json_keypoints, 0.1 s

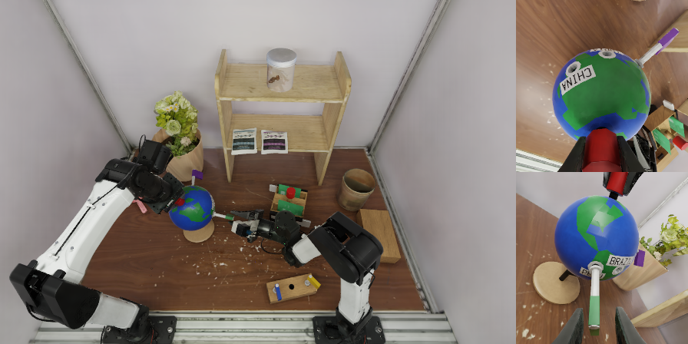R 301 40 132, 38 92 -7, 73 -25 64, 28. L 303 200 235, 33 -18 -93, 68 -63 37, 29. Camera -125 -42 883, 64 0 -77, 0 -100 0
{"right": {"points": [256.1, -70.6, 140.5, 283.7, 46.3, 116.7, 318.9, 34.3, 147.8]}, "left": {"points": [263.5, 221.4, 346.0, 320.2, 184.4, 243.9, 286.6, 215.8, 225.8]}}

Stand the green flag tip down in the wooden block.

{"right": {"points": [260.6, -60.0, 134.9, 287.9, 56.3, 107.6, 324.5, 44.5, 139.2]}, "left": {"points": [262.7, 221.5, 347.1, 315.5, 188.7, 243.1, 292.9, 210.0, 230.4]}}
